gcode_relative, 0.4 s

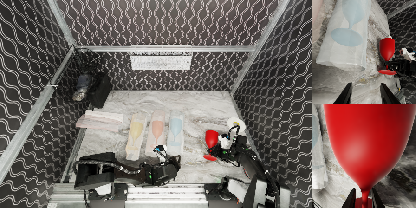R 207 -274 44, 41 47 -78, -19 -79 -58, 27. L 151 -53 97, 68 -57 -45, -6 -67 74, 41. Camera -120 56 908, 63 0 -78, 0 -100 0

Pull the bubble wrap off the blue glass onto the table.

T1 G91 G1 X0.0 Y0.7 Z0.5 A0.2 B0.0 C0.0 S26.8
T2 G91 G1 X0.0 Y-0.9 Z0.2 A-0.2 B-0.2 C-0.2 S41.8
